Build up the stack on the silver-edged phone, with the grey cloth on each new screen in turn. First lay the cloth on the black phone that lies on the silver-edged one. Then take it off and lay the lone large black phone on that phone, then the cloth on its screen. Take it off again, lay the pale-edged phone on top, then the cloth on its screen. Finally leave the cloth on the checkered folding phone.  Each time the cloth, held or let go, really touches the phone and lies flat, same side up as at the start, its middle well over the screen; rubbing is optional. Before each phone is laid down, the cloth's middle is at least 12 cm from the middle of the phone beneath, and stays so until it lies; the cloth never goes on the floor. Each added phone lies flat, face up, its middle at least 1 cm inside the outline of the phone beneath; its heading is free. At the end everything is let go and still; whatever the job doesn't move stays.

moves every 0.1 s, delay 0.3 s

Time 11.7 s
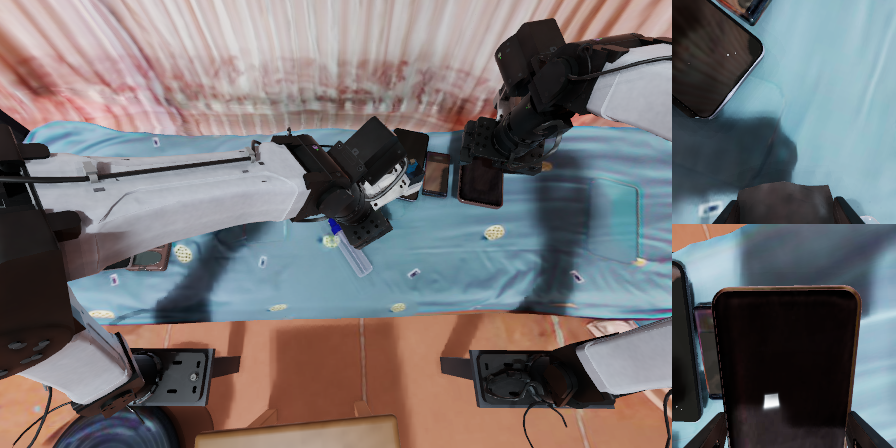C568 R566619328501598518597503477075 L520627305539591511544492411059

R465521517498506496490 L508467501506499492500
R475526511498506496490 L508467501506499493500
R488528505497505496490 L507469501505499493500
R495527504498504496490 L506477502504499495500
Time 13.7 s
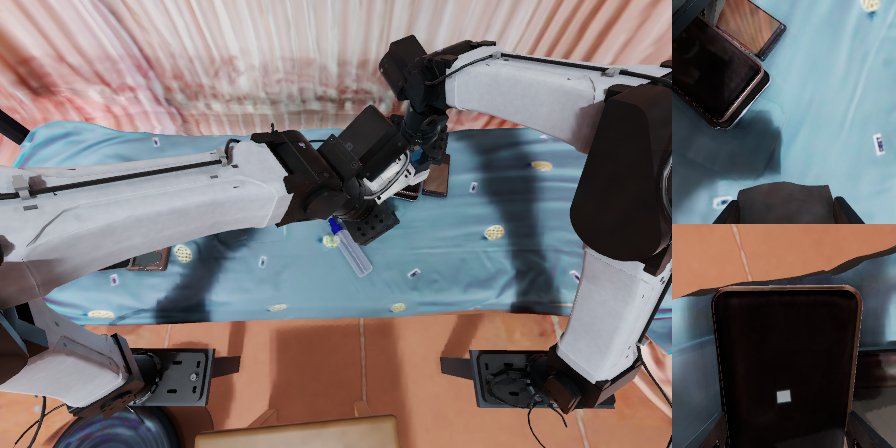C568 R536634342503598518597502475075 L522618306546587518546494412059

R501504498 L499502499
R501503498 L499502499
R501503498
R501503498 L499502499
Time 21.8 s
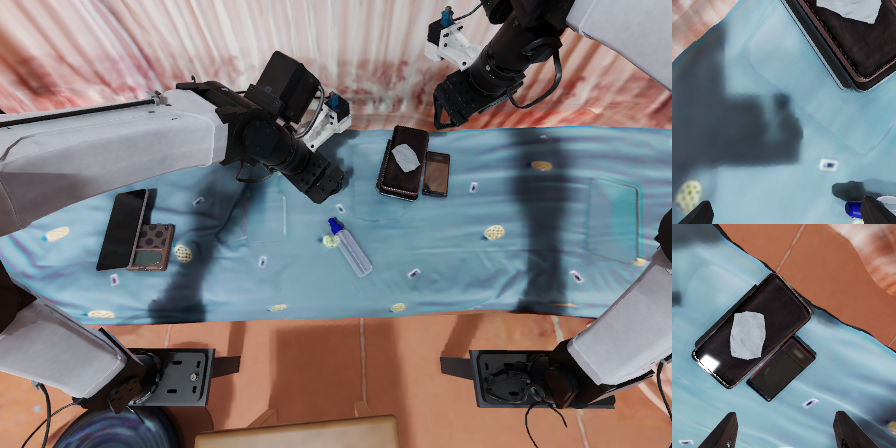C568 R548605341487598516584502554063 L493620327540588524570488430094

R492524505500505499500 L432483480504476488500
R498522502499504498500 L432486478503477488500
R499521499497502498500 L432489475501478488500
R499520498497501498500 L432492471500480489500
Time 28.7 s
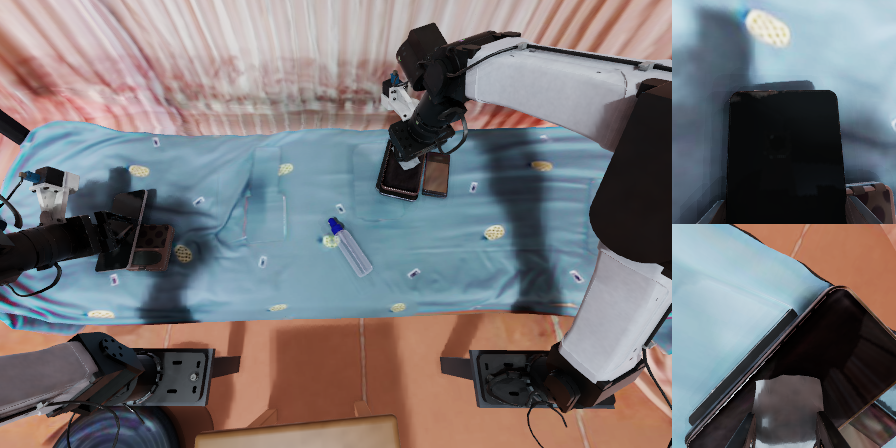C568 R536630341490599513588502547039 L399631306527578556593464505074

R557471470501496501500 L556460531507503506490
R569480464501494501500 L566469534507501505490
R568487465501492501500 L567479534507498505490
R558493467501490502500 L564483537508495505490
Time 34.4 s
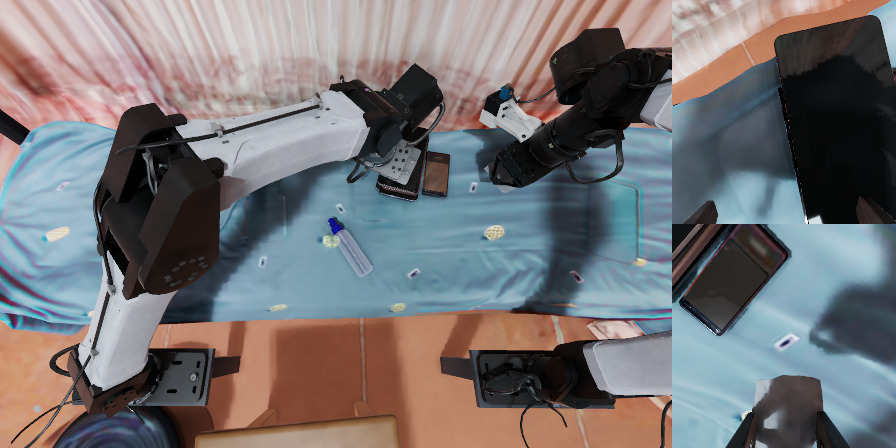C568 R575619321489598513585503553039 L521626341521589540589500454088

R457498522 L481472488505540490500
R441497532 L487473488505532491500
R432498537 L500473490506522491500
R432500535499503501500 L507474491505516492500
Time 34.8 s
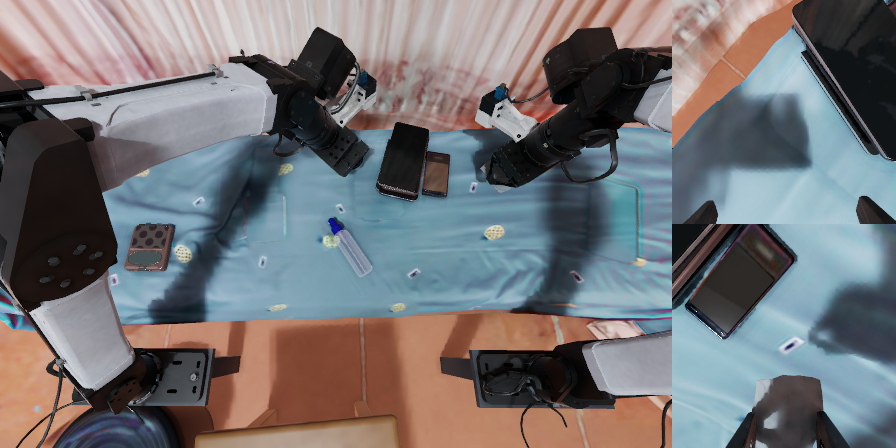C568 R574619322489599513585502553039 L506621342536589529569495428088

R443505530499505500500 L510476493504511492500
R452509525498505500500 L509477495504507493500
R466515516498505499500 L508477496503506493500
R474519513498504499500 L507477496503505493500
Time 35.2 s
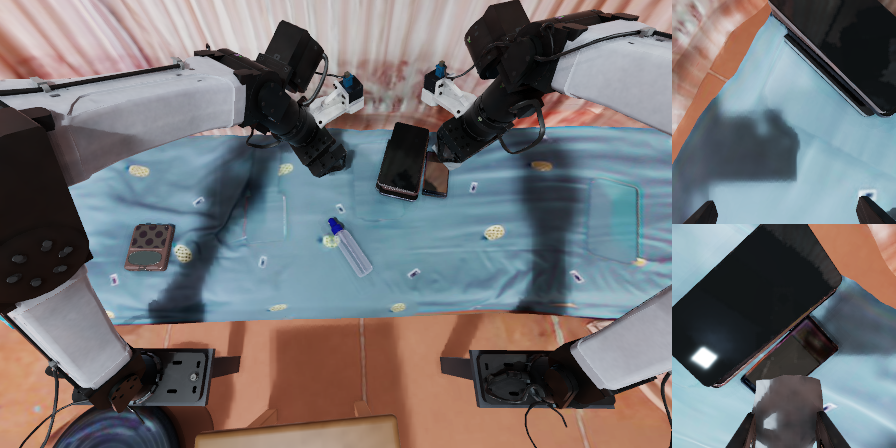C568 R550619334488598514582502557039 L500620340544587521552494415088

R485521507499504499500 L506479498503504494500
R491521507 L505486498502503496500
R494518507 L503495499
R495519505
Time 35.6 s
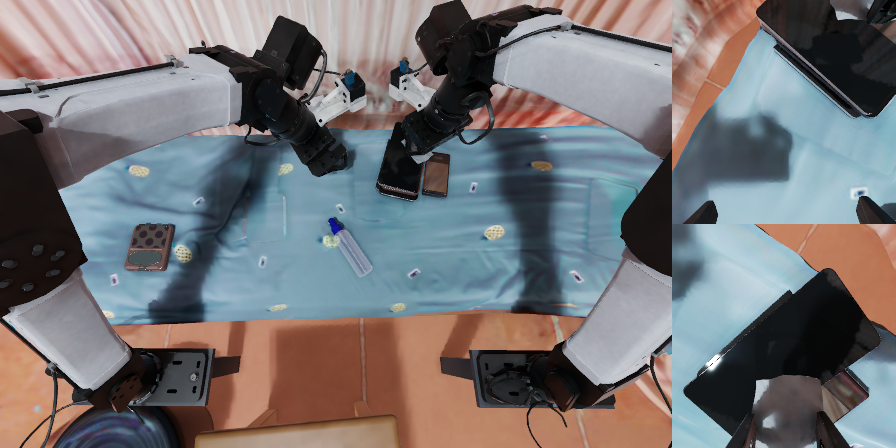C568 R539623339489599512583503555039 L502617339548585520548494412088

R496519503 L500503501
R496518502 L499503501
R496515502 L499503501
R495512502 L499503501
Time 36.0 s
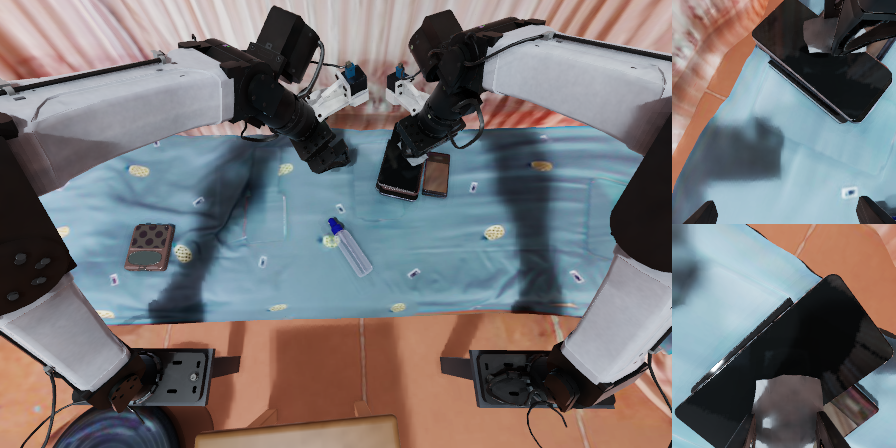C568 R539626340489598513585502553039 L503613338551584520546494411088

R496510502 L500503500
R496510501 L500503500
R496510501 L499503500
R496510501 L499503501
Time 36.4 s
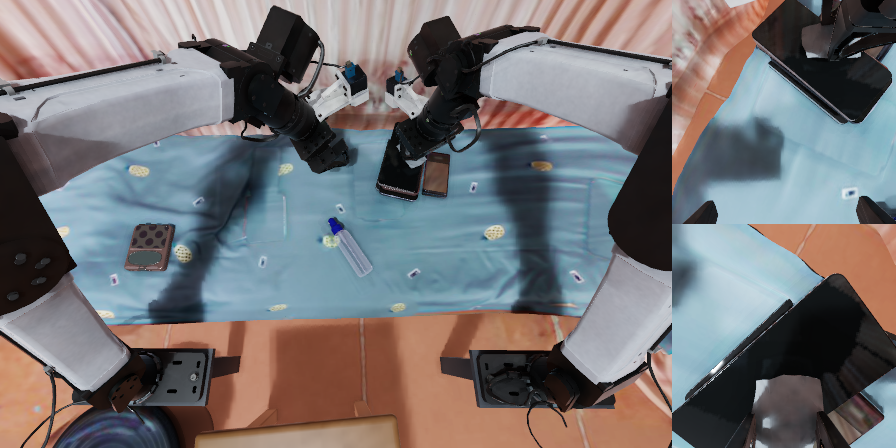C568 R538628340489598514585502553039 L503613338551583521546494411088

R497508500 L499503500
R497504500 L500502500
L500502500
L499502501
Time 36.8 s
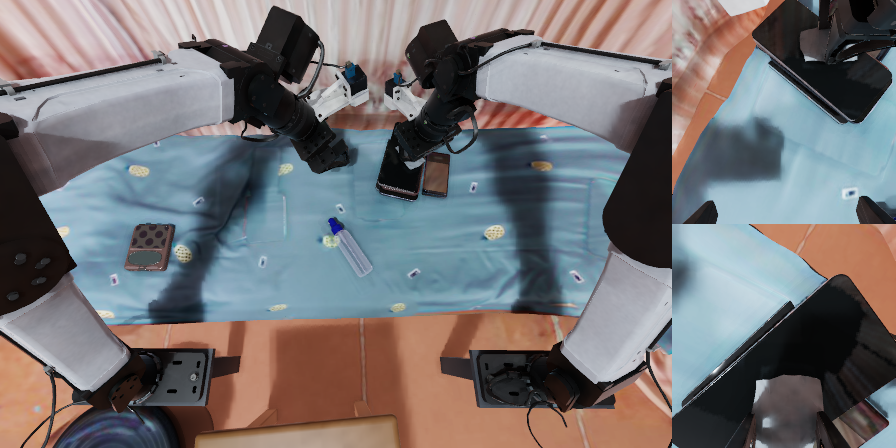C568 R538630340489599513585502553039 L503613338551583521546494411088

L499502501
L499502501
hold
hold
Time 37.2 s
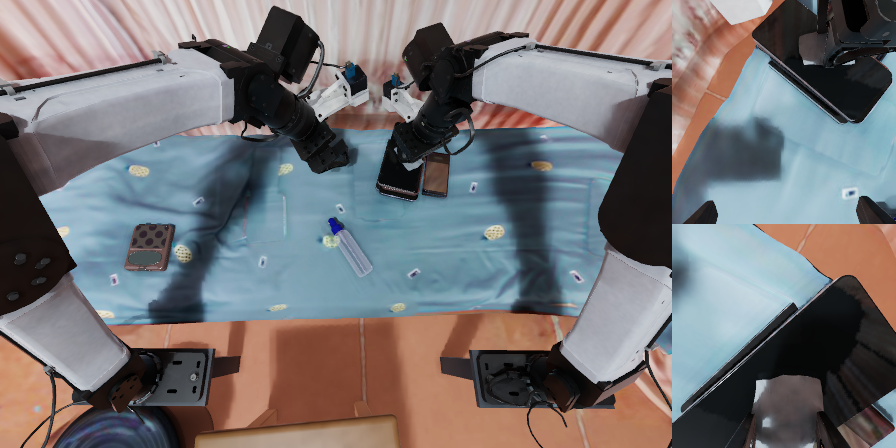C568 R538631340489599513585502553039 L503613338551583521546494411088

hold
hold
hold
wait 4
R501500500500500500520
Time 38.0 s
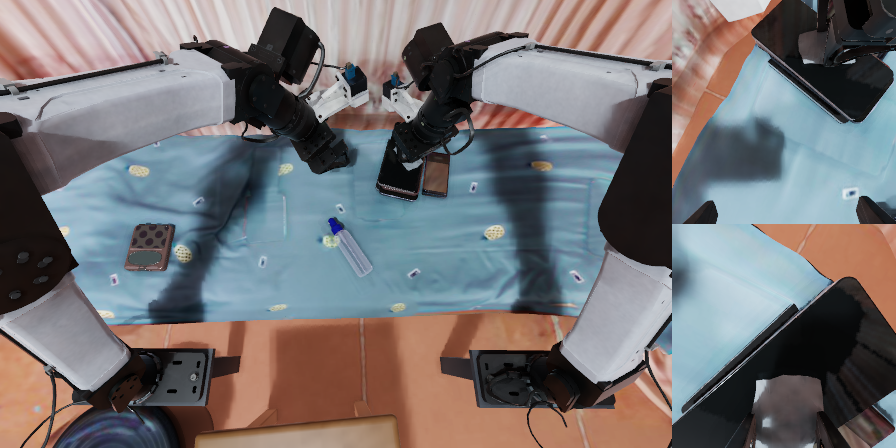C568 R537631340489599513585502553039 L503614338551584520546494411088

R501500500499500500520
R501500500499500500512
hold
R501495501
R500490501
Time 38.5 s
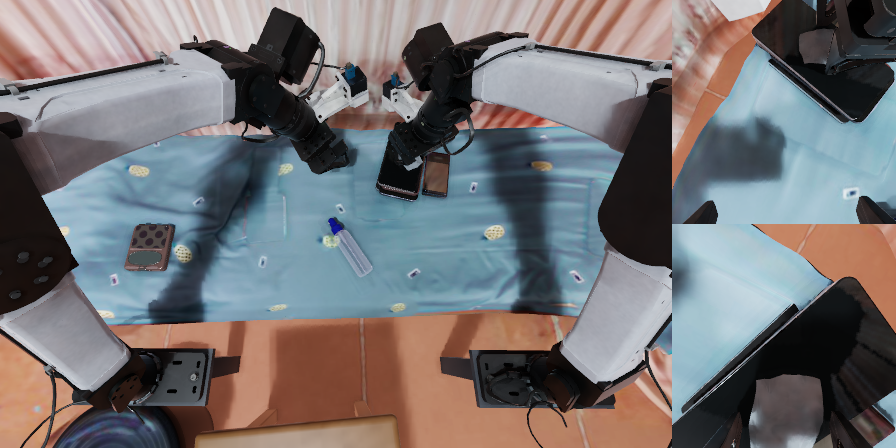C568 R537631340489599513585502553057 L503614338551584520546494411088

R500483502
R501478501
R509472493
R517468485
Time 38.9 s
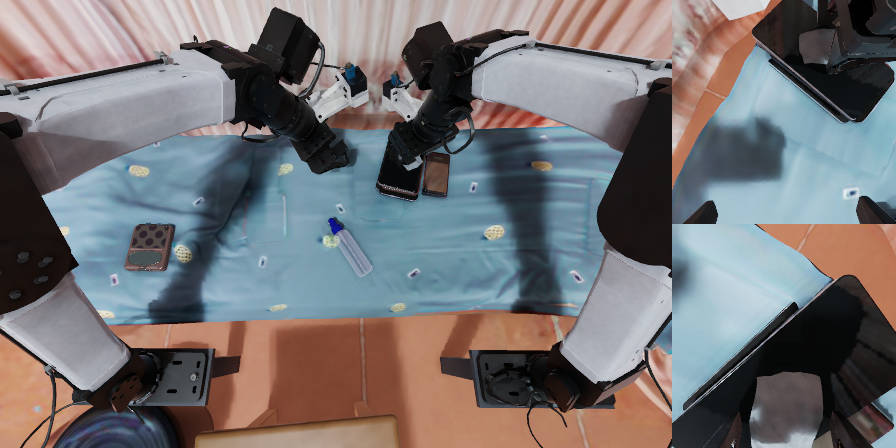C568 R537630340490599513585502553058 L503614338551584520546494411088

R534466470
R548464458
R559470450503499501500 L510498501500499500493
R559478449503498502500 L520497503500499500493
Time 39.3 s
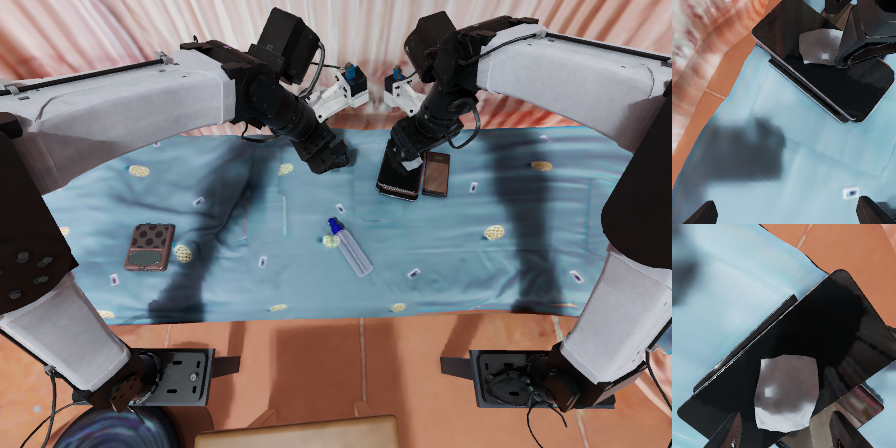C568 R539625338490599511585502553058 L503614338551584520546494411088

R551485453503497502500 L539495507500497500500
R543489460503496503500 L555494507500496500500
R530491472503495503500 L564494507499494500500
R521492479503495503500 L565496507499493500500
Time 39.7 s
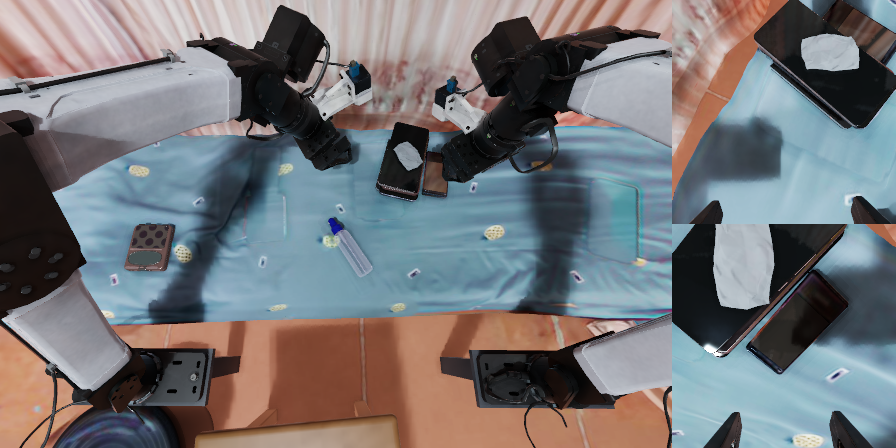C568 R558618321492599511587502550058 L506614340550584521546494412082

R509494488502495502500 L553500506498492501500
R502496491501496502500 L543504506497492502500
R499496495501497502500 L525509504497493502500
R499497495501498502500 L514513502497494502500
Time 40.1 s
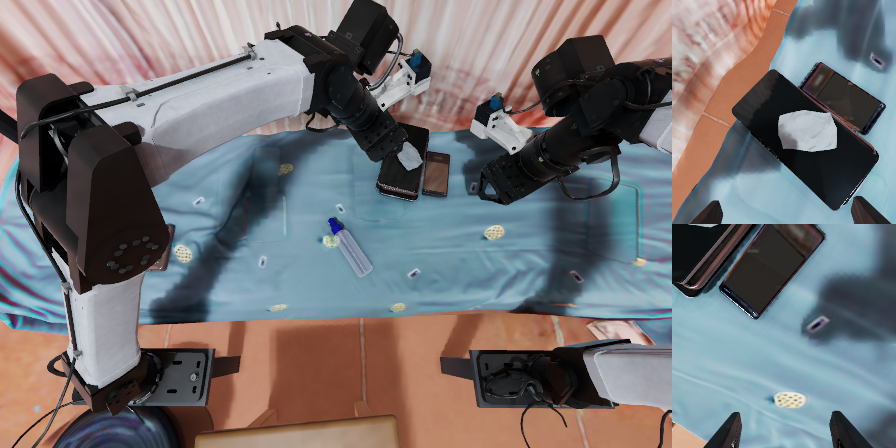C568 R569616313491599513586501550058 L529611343552582524547496412082

R499497495501498503500 L502512499497495503500
R499497495501498503500 L501505500498496501500
R499496496 L500500502499497500500
R499496498 L500498502
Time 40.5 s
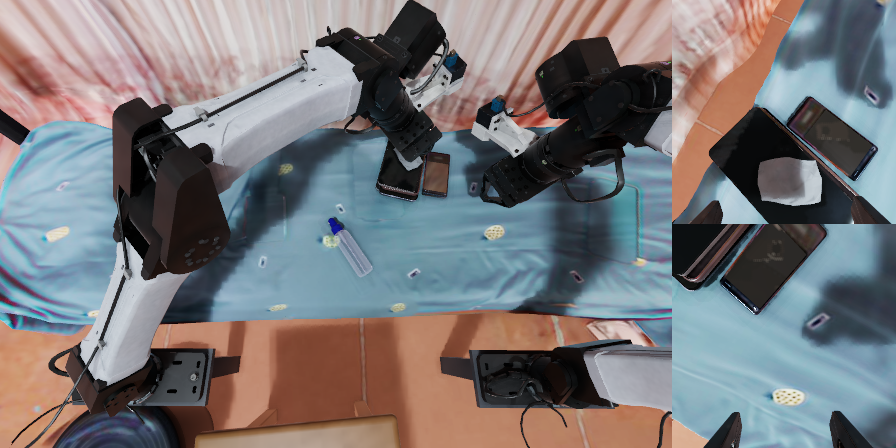C568 R570616312491599512585501552058 L539614344550583524550495414082

R499498499 L500498502
hold
hold
hold
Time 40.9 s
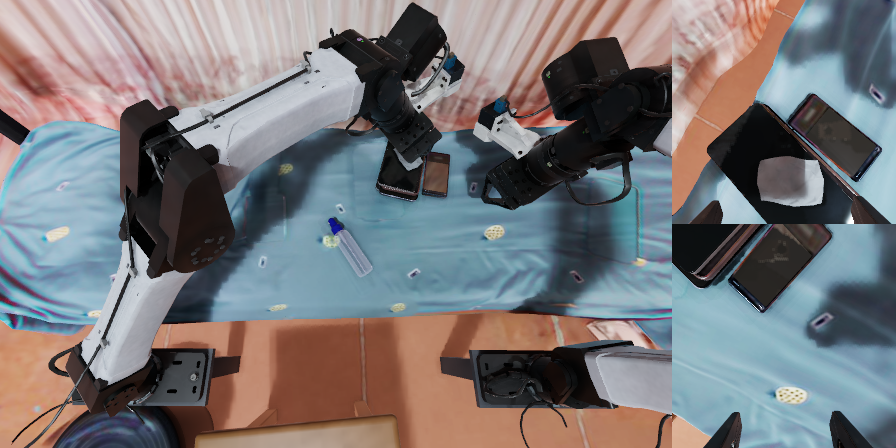C568 R569615311488598514584503554058 L539615344549584524552494415082

hold
hold
hold
hold
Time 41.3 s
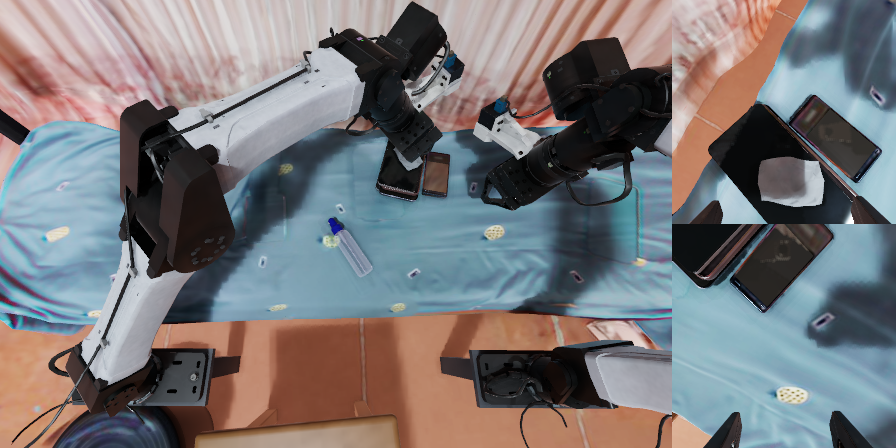C568 R569615311488598513584503554058 L539614344549584524553494415082

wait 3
L503510498500501500500
L505520497500503500500
L504529497500503500500
L503536496500503501500
L503532497500503501500
L504524498501503500500
L505515499502503499500
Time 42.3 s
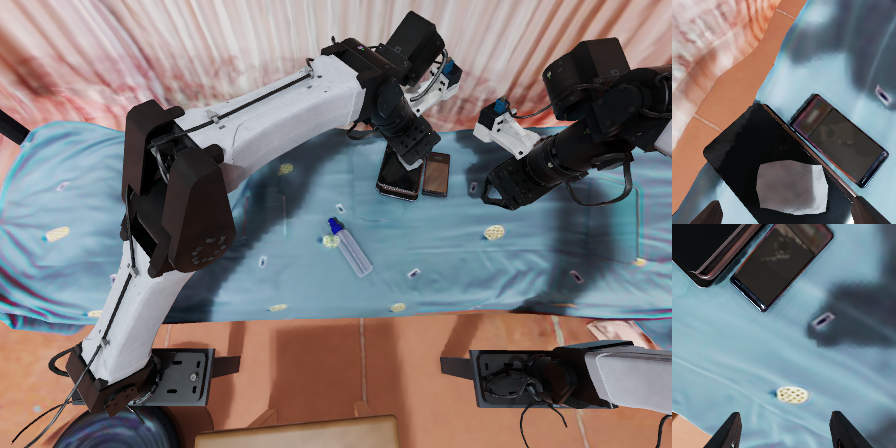C568 R569615311488598513584503554058 L539619344549584524553494415082

L504512498502503499500
L503509498502503499500
L502508497
L502506496
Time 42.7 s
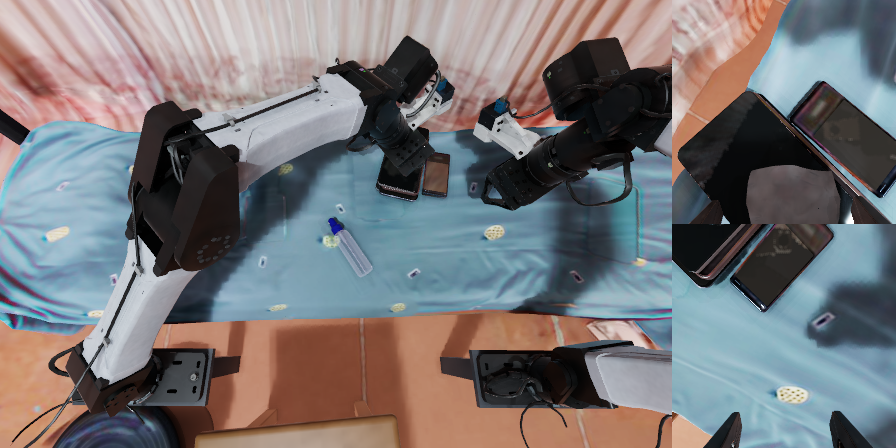C568 R569615311488598513584503554058 L539626344548584524553494415082

L502504497
L502504496
L501503496
L501501497
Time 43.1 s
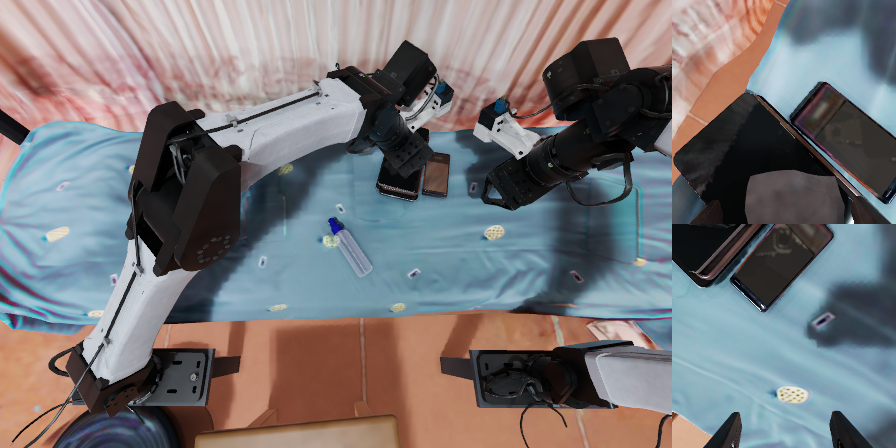C568 R569615311488598513584503554058 L540627344549584524552494415082

L501498499
L500498498
L500498498
L500498498
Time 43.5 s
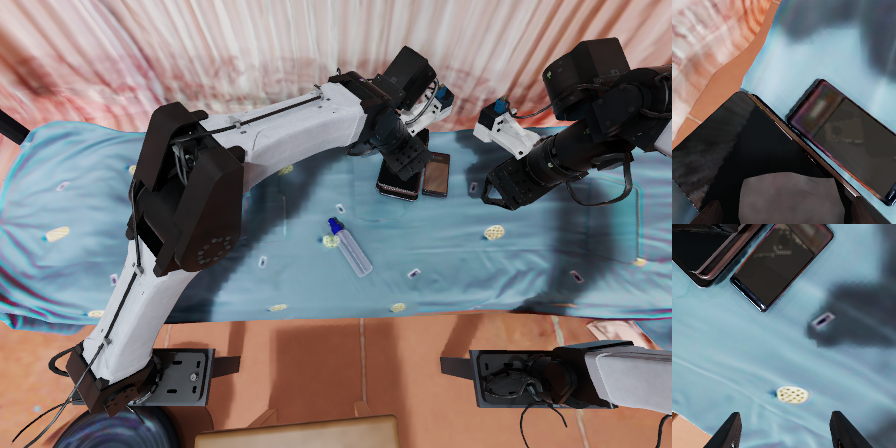C568 R569615311488598513584503554058 L540628344549584524551495414082

L500498498
L500498498
L500498498
L500498498
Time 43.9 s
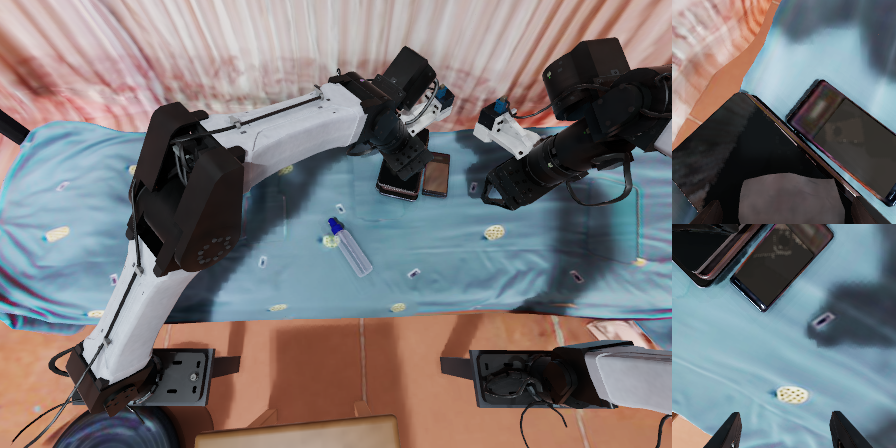C568 R569615311488598513584503554058 L540628344549584524551495414082

L500498498
L500498498
L500499498
L500499499
L500498499
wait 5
L499499499499500500473
L500499500500500500473
L500499501500499500486
hold
hold
hold
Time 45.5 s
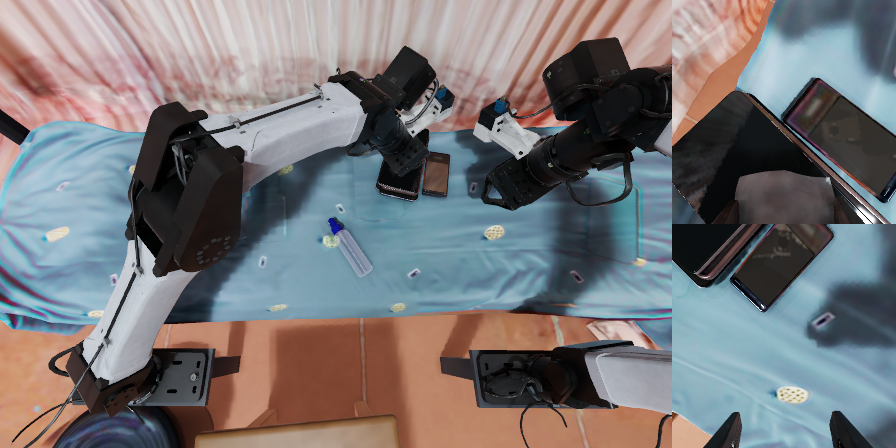C568 R569615311488598513584503554058 L540628343549584523550494414059

L500499502500499500506
hold
L500495502
L501491503
L501482503
L502474504
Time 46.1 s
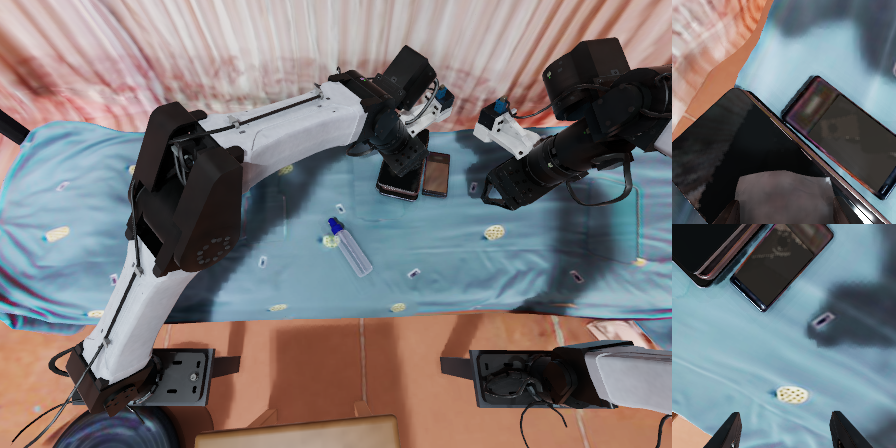C568 R569615311488598513584503554058 L540628343549584522550494414058

L489468499503500498500
L475466494503500498500
L450471485
L437474482504500497500
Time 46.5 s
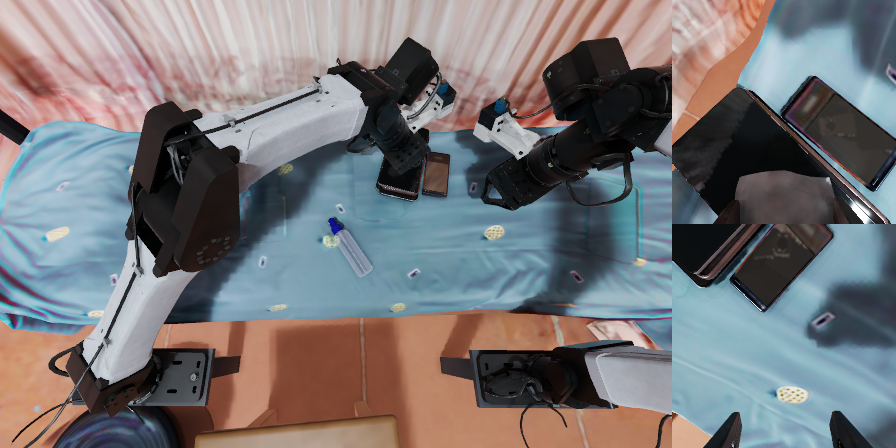C568 R569615311488598513584503554058 L539625342548585521551493414058

L427482485505500496500
L428487488507500495500
L431491487508501495500
L433494484507503495500
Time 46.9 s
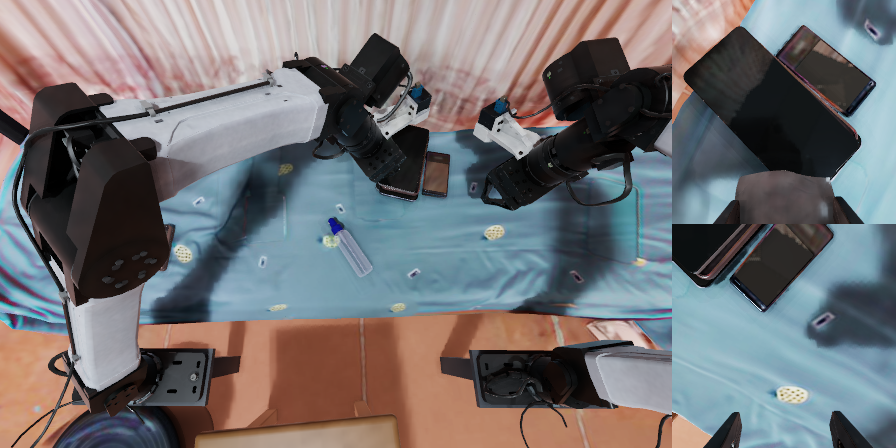C568 R569615311488598513584503554058 L522619333545587518552491415058

L433493483507503495500
L432494483507504496500
L431496480507504496500
L430498478506505497500
